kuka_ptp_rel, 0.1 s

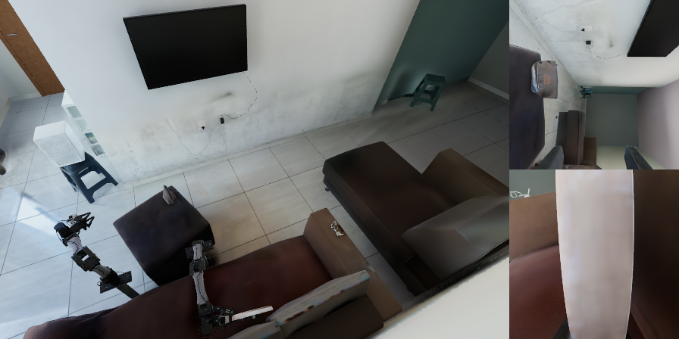R joints 173 146 121 -1 -83 -15, -590 -409 173, -24 -97 -4, -95 24 -20, 26. L joints 29 84 67 6 79 -79, 384 332 342, 63 -77 -5, 4 -4 100, 50. Camera -919 -391 1834, 62 -27 -74, -40 -92 0

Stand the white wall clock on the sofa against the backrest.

R: PTP_REL {A1 0.02, A2 0.63, A3 0.60, A4 0.95, A5 -0.08, A6 1.08}
R: GRIP(0.0)
L: GRIP(50.1)
